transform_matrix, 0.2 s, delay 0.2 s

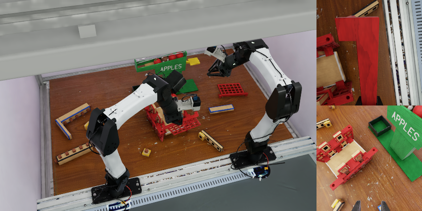R 300 -186 285, 36 62 -70, 83 -55 -6, 24. L 117 14 225, -4 -42 -91, -99 12 -1, 12. Camera -598 311 1164, 65 -19 -74, -27 -96 1
right matrix: 0.422 0.831 0.362 0.300 0.562 -0.553 0.616 -0.186 0.712 -0.057 -0.700 0.285; gripper: 0.024
left matrix: -0.111 -0.993 -0.045 0.117 -0.900 0.119 -0.419 0.014 0.421 -0.006 -0.907 0.225; gripper: 0.012

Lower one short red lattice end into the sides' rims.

right matrix: 0.132 0.981 0.145 0.283 0.590 -0.196 0.783 -0.187 0.796 -0.018 -0.605 0.267; gripper: 0.025
left matrix: 0.043 -0.997 -0.060 0.120 -0.995 -0.038 -0.090 0.016 0.087 0.063 -0.994 0.169; gripper: 0.000
